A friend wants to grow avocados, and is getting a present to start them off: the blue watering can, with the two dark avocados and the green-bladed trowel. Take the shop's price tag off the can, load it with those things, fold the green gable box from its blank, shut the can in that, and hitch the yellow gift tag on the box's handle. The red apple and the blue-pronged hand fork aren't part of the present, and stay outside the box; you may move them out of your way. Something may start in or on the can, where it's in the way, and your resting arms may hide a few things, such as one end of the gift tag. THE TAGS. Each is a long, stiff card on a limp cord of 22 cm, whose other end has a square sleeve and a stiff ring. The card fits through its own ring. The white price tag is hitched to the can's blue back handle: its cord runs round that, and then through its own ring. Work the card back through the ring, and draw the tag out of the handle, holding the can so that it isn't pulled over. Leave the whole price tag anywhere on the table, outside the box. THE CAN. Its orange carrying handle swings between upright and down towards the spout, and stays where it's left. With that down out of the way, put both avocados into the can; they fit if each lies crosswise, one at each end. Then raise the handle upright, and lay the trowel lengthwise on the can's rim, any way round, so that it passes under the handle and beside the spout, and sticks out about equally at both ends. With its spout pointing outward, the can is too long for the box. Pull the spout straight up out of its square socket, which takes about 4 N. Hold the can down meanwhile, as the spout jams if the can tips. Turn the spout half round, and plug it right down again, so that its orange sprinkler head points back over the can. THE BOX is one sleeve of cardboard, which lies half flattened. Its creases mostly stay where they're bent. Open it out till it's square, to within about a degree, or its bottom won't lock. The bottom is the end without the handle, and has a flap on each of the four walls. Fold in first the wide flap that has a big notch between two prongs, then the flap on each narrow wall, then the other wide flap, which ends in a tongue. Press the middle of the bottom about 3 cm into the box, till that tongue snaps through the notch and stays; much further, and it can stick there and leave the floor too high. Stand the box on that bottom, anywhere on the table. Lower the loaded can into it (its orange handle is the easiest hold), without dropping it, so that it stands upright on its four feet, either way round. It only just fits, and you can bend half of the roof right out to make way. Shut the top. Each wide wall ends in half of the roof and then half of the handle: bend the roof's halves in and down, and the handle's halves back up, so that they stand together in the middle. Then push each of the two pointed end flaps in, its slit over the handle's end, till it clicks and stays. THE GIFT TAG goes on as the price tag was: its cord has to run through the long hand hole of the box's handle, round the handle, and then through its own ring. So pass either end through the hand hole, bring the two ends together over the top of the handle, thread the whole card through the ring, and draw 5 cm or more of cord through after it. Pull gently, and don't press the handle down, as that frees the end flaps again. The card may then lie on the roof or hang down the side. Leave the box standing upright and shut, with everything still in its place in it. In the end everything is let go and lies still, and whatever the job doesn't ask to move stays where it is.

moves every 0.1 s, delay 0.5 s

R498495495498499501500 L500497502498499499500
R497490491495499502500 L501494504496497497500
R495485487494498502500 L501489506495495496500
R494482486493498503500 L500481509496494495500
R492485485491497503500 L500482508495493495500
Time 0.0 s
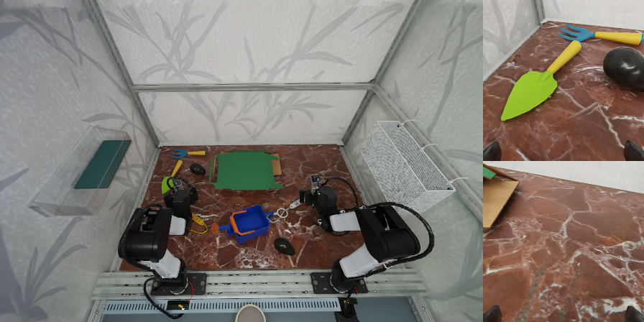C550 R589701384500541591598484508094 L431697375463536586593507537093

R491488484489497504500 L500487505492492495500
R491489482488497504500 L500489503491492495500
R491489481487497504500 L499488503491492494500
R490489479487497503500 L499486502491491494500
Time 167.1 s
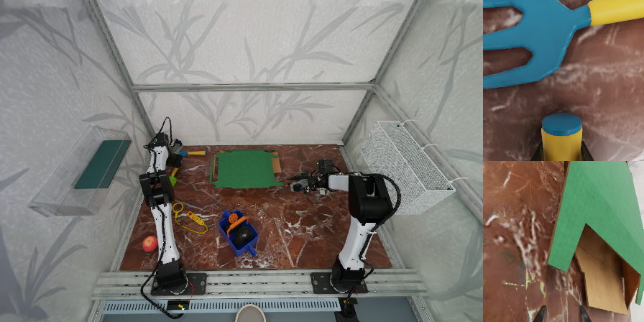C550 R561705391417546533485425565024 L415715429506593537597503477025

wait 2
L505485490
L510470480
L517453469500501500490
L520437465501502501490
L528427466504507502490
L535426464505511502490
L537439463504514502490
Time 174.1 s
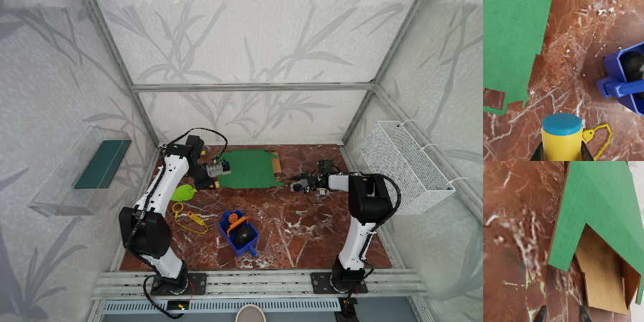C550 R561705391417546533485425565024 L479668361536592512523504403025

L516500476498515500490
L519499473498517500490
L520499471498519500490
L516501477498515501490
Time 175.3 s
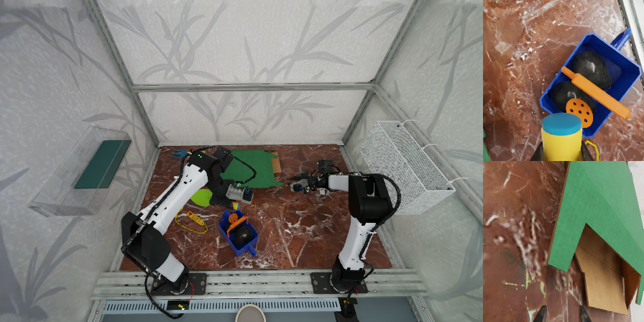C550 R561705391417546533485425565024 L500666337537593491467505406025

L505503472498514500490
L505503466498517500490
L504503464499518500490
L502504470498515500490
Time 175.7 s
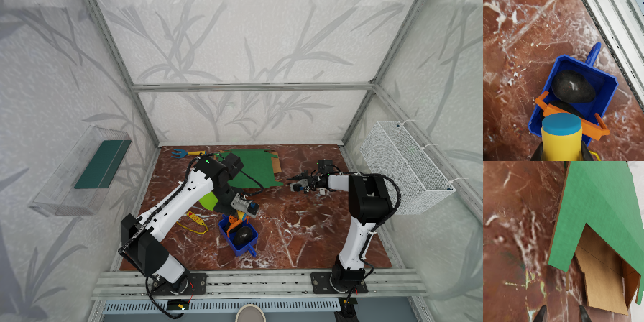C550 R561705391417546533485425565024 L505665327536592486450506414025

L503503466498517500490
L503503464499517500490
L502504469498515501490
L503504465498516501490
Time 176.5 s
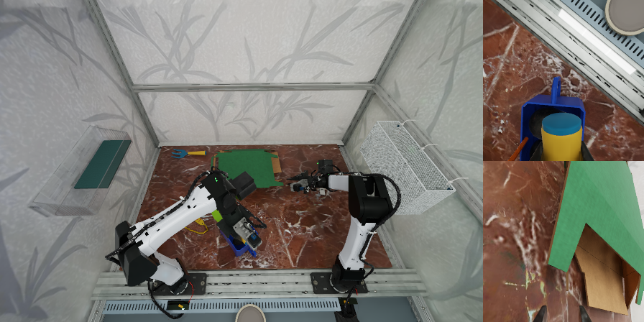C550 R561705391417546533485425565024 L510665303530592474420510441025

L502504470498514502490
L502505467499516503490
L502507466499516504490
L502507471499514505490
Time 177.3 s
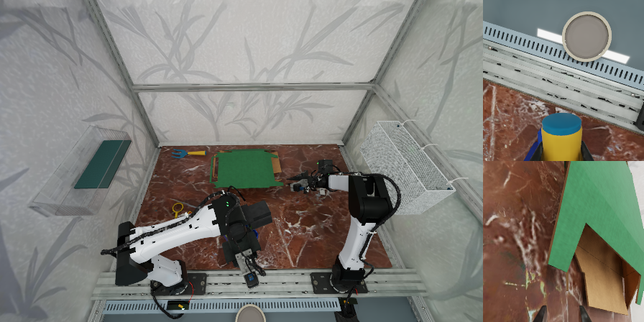C550 R561705391417546533485425565024 L512666283521592466405511470025

L506524494502503492490
L505522497502501493490
L508521500501500495490
L512519504501499496490
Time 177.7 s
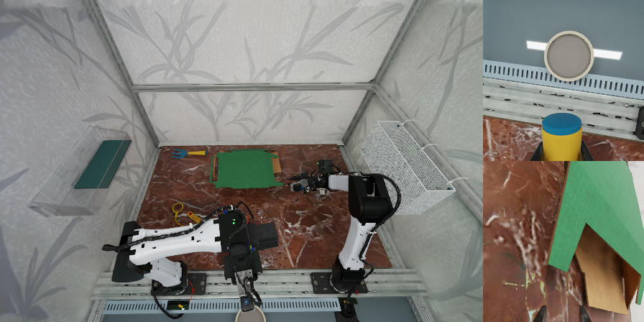C550 R561705391417546533485425565024 L510669272513592463401509488025

L509522505
L508516504
L507514504
L507512504
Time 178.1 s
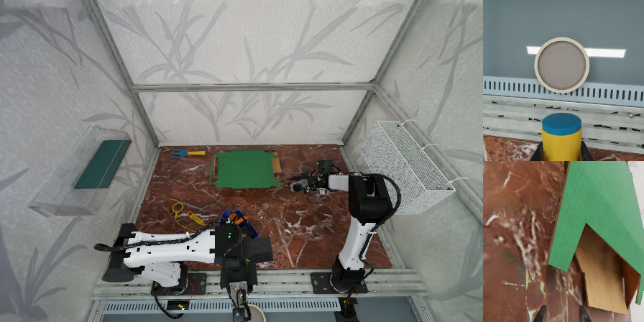C550 R561705391417546533485425565024 L508676268516591462401514493025

L505514504
L505513504
L505513505
L505513505
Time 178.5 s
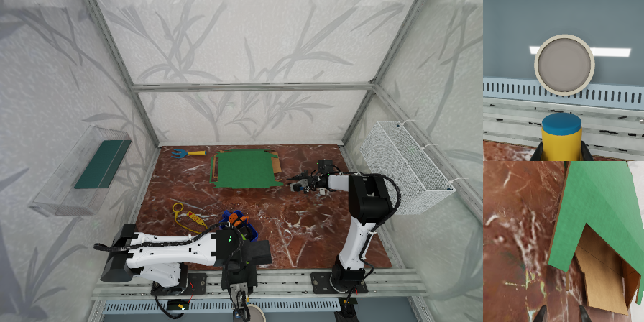C550 R561705391417546533485425565024 L509681268517591462402516494025

L505512505
L505509505
L505507505
L504506504
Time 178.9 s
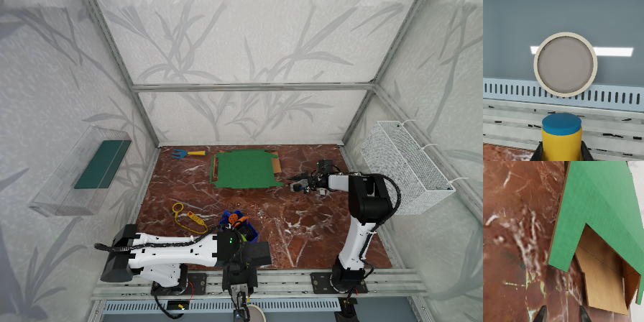C550 R561705391417546533485425565024 L509684268518591462402517494025

L503506504
L502506503
L501506503
L501506503
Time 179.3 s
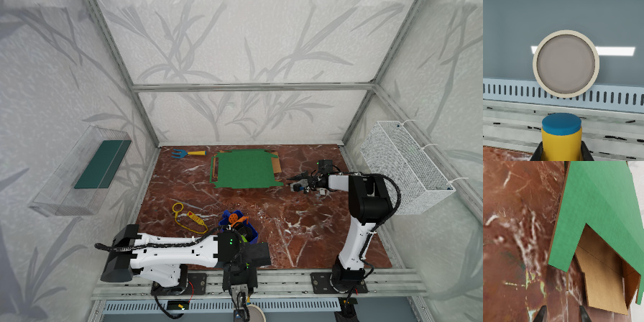C550 R561705391417546533485425565024 L510686268519591463402518495025

L501505503
L501504502
L501504502
L501504502
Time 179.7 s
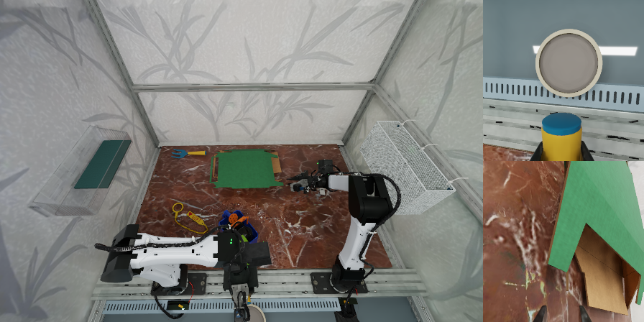C550 R561705391417546533485425565024 L510686268520591463402519494025

L501504502
L501504502
L501503502
hold
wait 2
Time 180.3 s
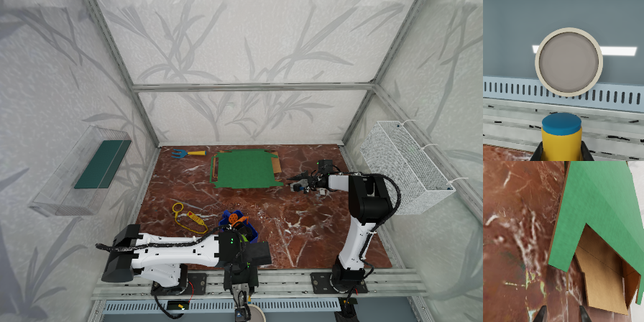C550 R561705391417546533485425565024 L510686269519591463402518494025

hold
L499502508501499498490
L499503515501498497490
L499505521501497495490
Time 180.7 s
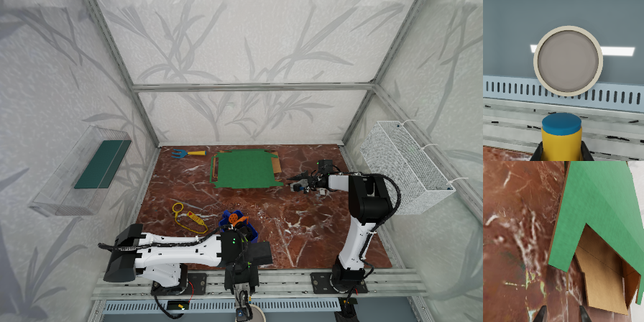C550 R561705391417546533485425565024 L511687269518591463402517493025

L499503521501498494490
L501500519501499494490
L502497518501499494490
L503496517501499494490
L503497516500498495490
L503497516500498496490
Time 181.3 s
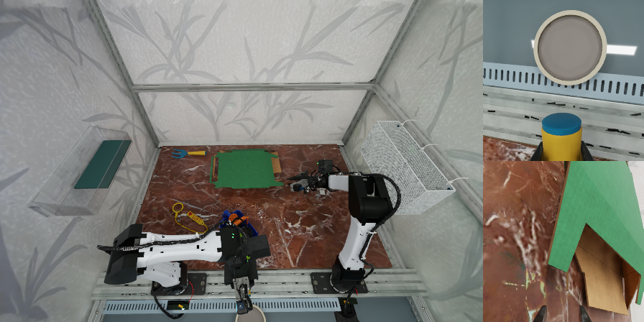C550 R561705391417546533485425565024 L510690274520591464402517489025

L503497516499498496490
L504497516499498497490
L505498516499498497490
L506496514499499496490
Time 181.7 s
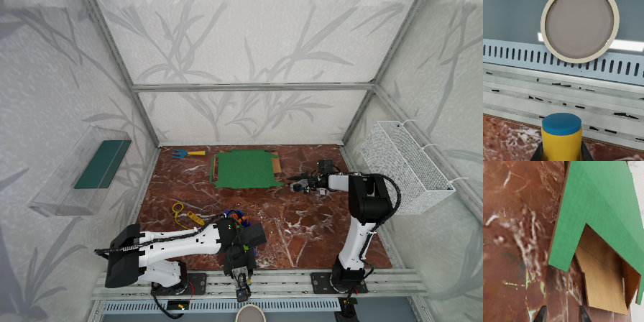C550 R561705391417546533485425565024 L511690282525591467403521485025

L507494514499499495490
L507493513499499494490
L507493513499499495490
L508493512499499495490
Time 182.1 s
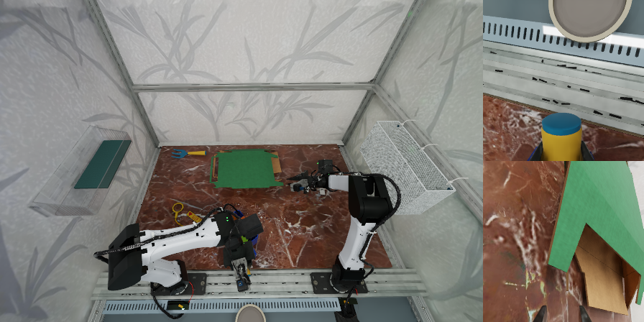C550 R561705391417546533485425565024 L510691289528591469405522480025

L509493511498499495490
L509493510498499496490
L508493510498499496490
L506494510499500496490
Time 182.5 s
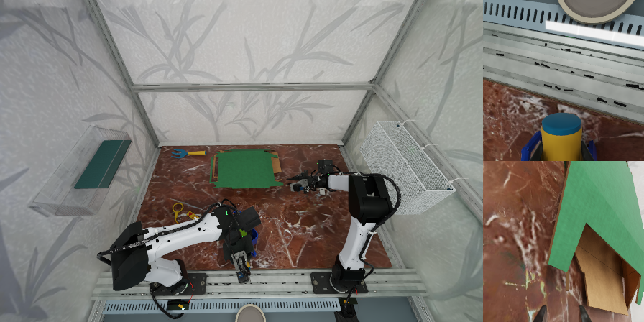C550 R561705391417546533485425565024 L510692294530591471406524477025

L504495510499500496490
L504495510499500497490
L504496511
L504496512499498498490
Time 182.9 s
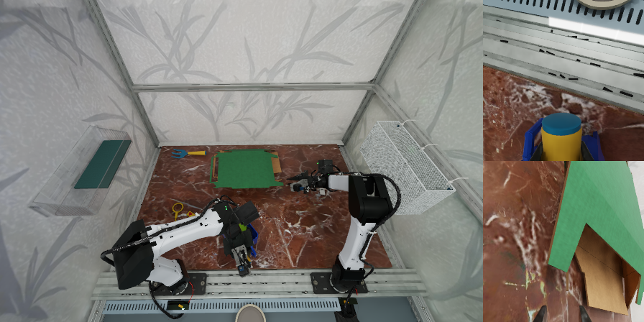C550 R561705391417546533485425565024 L511692298531591472407524474025

L504497511499497498490
L504497507
L505497506498497500490
L506498507498496502490
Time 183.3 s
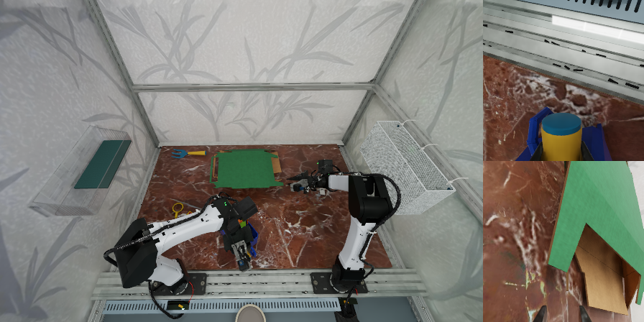C550 R561705391417546533485425565024 L511692302533590472407526472025

L505498507498496502490
L504499504497496506490
L504499502495495510490
L505500502494495513490
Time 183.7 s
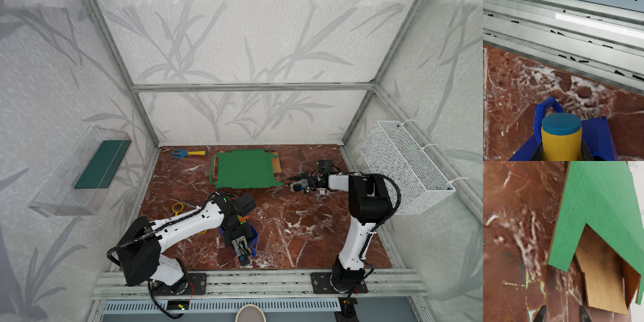C550 R561705391417546533485425565024 L511692305535590473408527470025

L504500500494494515490
L501500497495496511490
L499500496497498507490
L498500496499499504490
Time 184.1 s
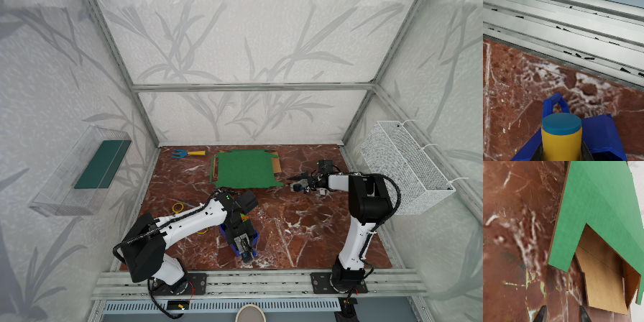C550 R561705391417546533485425565024 L513692307533590473409524467025

L498500496499499504490
L498500496499499504490
L498500496499500504490
L498500496499500504490
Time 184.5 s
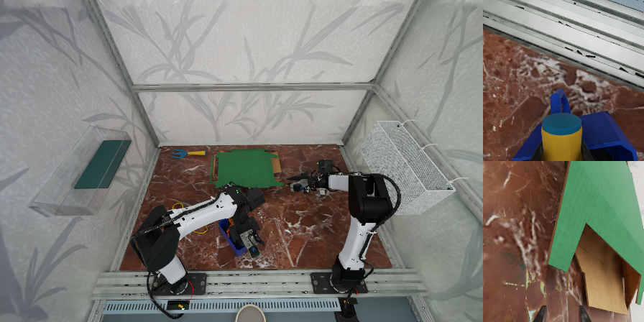C550 R561705391417546533485425565024 L515692309525592470408513462025

L498500496499500504490
L498500496499500503490
L498500496499500503490
L498500496499500503490
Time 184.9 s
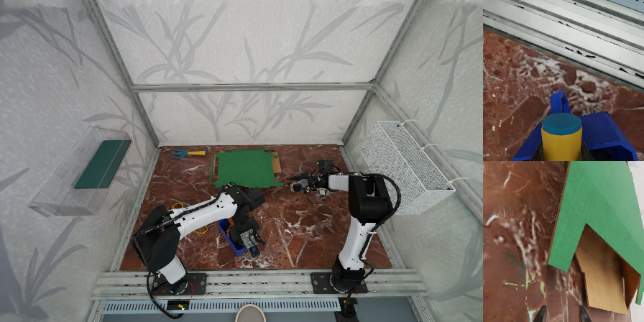C550 R561705391417546533485425565024 L515692309525592469409512461025

L498500496499500503490
L498500496499500503490
L498500496499500503515
L498500496499500503515
L498500496499500502513
L499499498
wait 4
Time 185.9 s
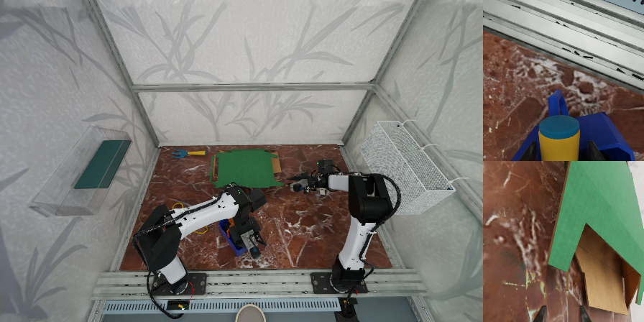C550 R561705391417546533485425565024 L515692309523592469408510462038

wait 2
L501488500
L502477500
L503466500500498500500
L502462499500496500500
L499460497499489503500
L496458496499482506500
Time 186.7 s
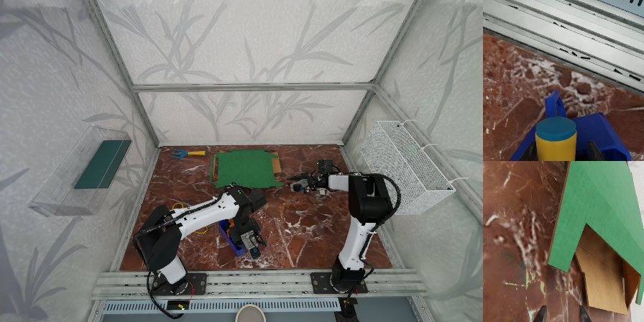C550 R561705391417546533485425565024 L514692308522593469408509461038

L493458498499476506540
L490460501499473505540
L485467507499471503528
L483472513499471502507
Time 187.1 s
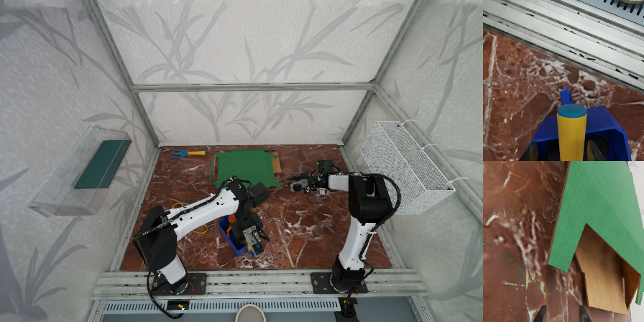C550 R561705391417546533485425565024 L517683309523593470409510459038

L481478520499470499500
L481482524500470497500
L481484525501471495500
L482486524500472495500
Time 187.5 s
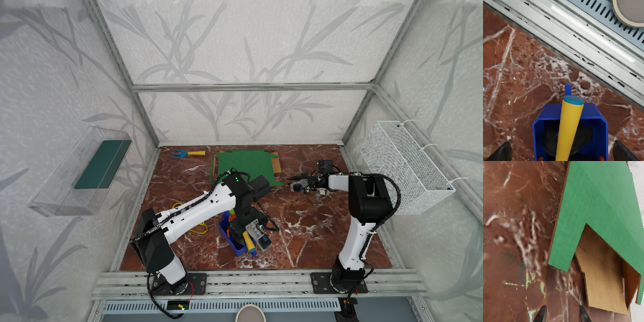C550 R561705391417546533485425565024 L517672310525593474419505442078

L483488525500472495500
L484490525499473494500
L485490525500473493500
L486488526501473492500
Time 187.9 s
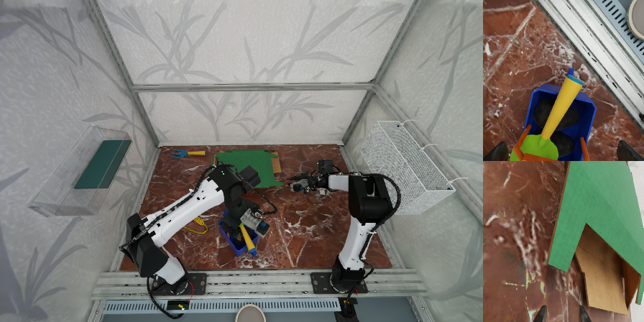C550 R561705391417546533485425565024 L511666316530593480439503421083

L487486526501473491500
L488486527501473491500
R493503504 L488487528502473491500
R487506507 L488487528502474491500
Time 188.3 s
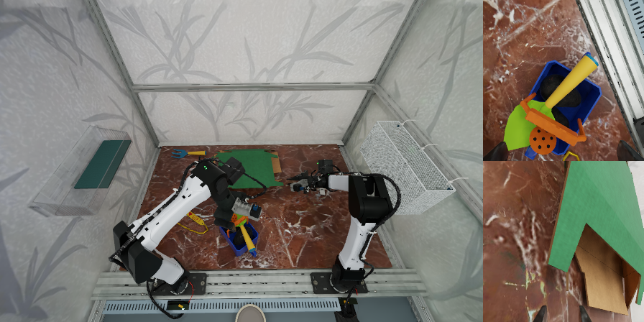C550 R561705391417546533485425565024 L504663324536593489465502407083

R482509510501499500500 L488488530503474491500
R482510513 L488488532504473490500
R486507515 L489489534505473490500
R489504515 L488490536506473489500
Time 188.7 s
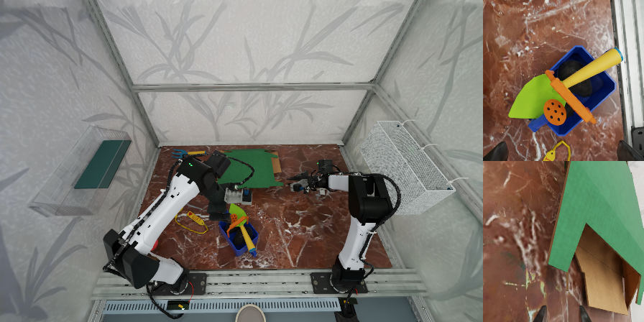C550 R561705391417546533485425565024 L498660332540591499492502400083

R490504514 L488491539508473489500
R489504513 L488492542509473489500
R490505513 L490492543510475489500
R491504512 L491491542511478490500
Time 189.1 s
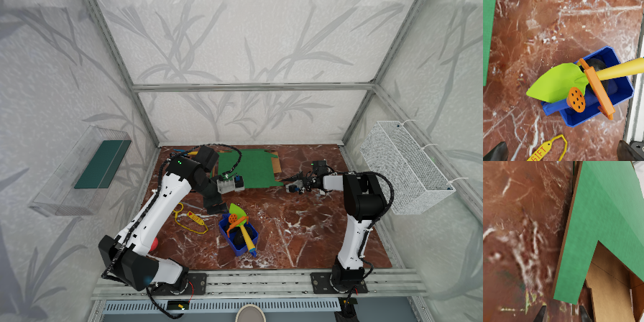C550 R555709392416545530483426565024 L492658340543590509520501402083

R493502512 L492491538512481491500
R496500510 L495490529511487494500
R499499509 L495489526511489495500
R500499508 L495488525511490495500
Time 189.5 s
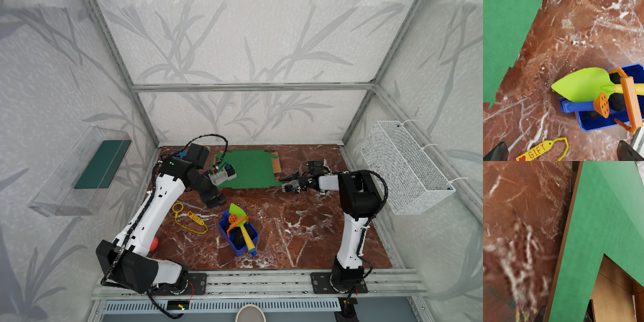C550 R551711394416545530483426565024 L486659350544587523548499412083

R501499508 L493489525511490496500
R501499507 L493490523510490496500
R501499507 L493490522510491496500
R501499507 L494490522510491496500
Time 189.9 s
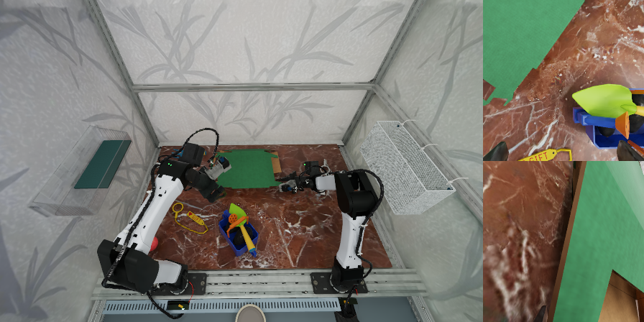C550 R549712395416545531483426565024 L484659356544584532560498420083

R500499507 L493490521510492497500
R501499507 L495490520510493497500
R501499507 L495490517510495498500
R501499507 L496490515510496498500
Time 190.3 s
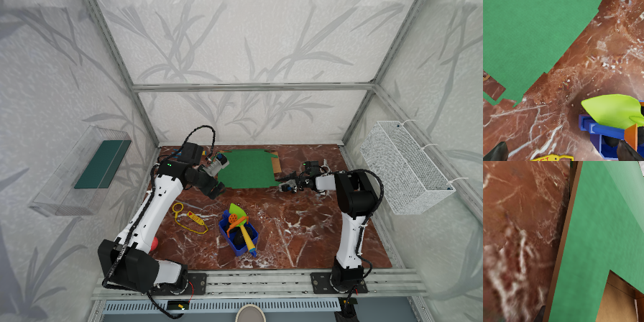C550 R549712395416545531484425565024 L483659359544582536566498425083

R501499507 L496489513509497499500
R501499507 L496489512509497499500
R501500506 L496488512509498499500
R500500504 L497488512509498499500
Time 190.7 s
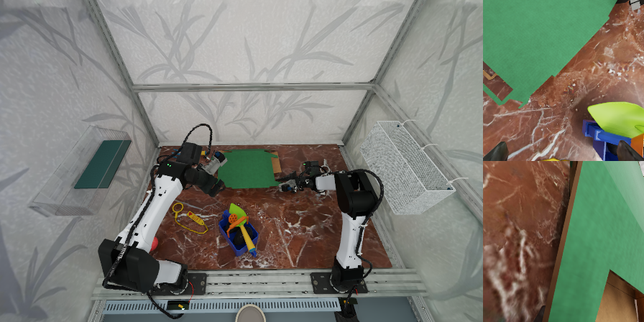C550 R549712395417545531484425565024 L482660362543581539570498429083

L497488512509498499500
L497488512509498499500
L497488512509498499500
L497488512509498499500
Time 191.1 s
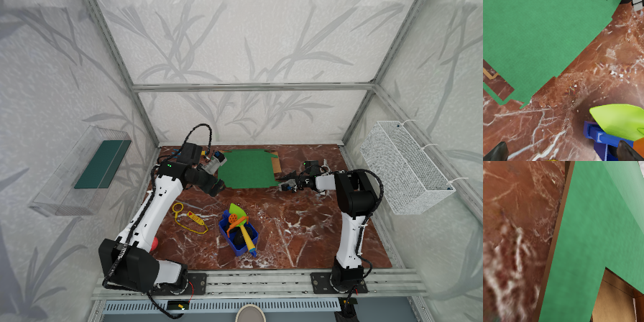C550 R549712396417545532484425564024 L481660362542581540571498430083

L497489510509499499500
L498491507507499499500
L499494505505500499500
L500497503
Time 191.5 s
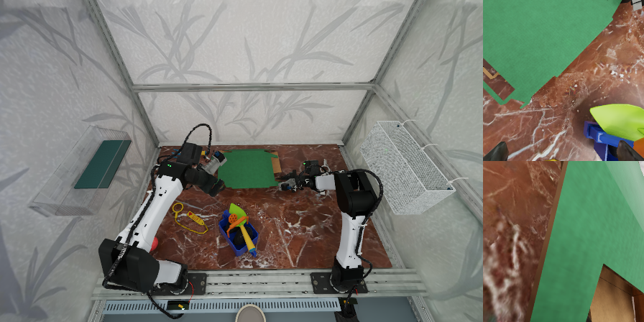C550 R549712397417546533484425564024 L481660362542581541571498430083

L500499503
L501499502
L501499502
hold
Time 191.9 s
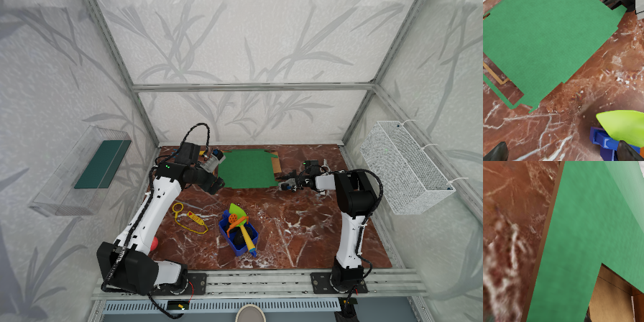C550 R549712397417545533484425564024 L480657364542578546572501431083

hold
R500500500500500500492
R500500500500500500492
R500500500500500500487
R500500500500500500489
R500500500500500500491
hold
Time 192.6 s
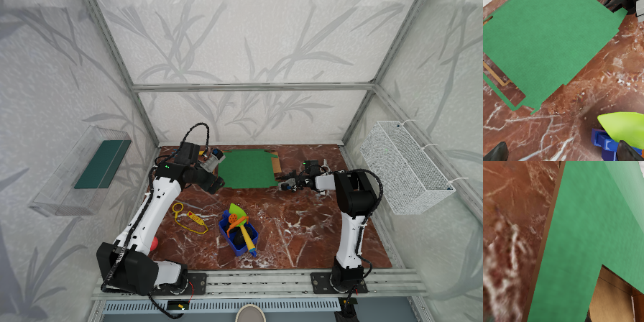C550 R549712397417546533484425564021 L480657365542578547573502431083

hold
hold
hold
hold
